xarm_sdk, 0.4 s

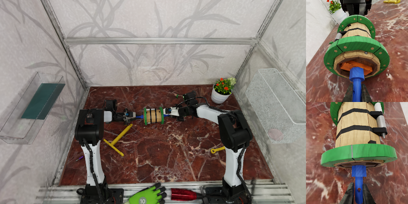R 437 -46 61, 24 71 -66, 92 4 38, 12. L 430 146 53, 18 -94 -28, -90 -5 -43, 12. Camera -124 66 885, 63 -1 -78, -1 -100 1
right.set_servo_cartesian([437.1, -45.9, 61.1, 149.8, -40.6, 113.1])
right.set_gripper_position(110)
left.set_servo_cartesian([429.5, 146.2, 52.7, -123.2, -59.3, -139.9])
left.set_gripper_position(106)

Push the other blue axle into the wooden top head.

right.set_servo_cartesian([430.6, -43.3, 61.2, 178.8, -46.2, 92.7])
right.set_gripper_position(0)
left.set_servo_cartesian([429.8, 140.9, 55.4, -106.1, -40.1, -153.7])
left.set_gripper_position(0)
